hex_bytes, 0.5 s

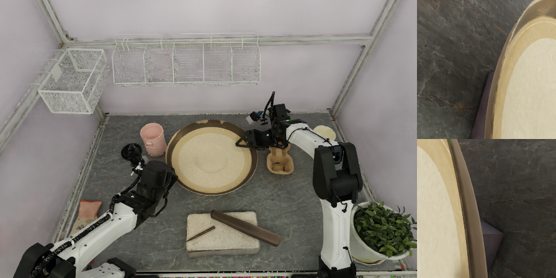R 123 774 599, -76 62 19, 65 67 36, 57. L -152 730 444, 12 58 80, 63 -67 39, 29. Camera 877, -1 78 63, 100 2 0

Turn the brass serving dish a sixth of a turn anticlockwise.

51166A6C87CE8BF5805FB73782963B77F622BE6ACC
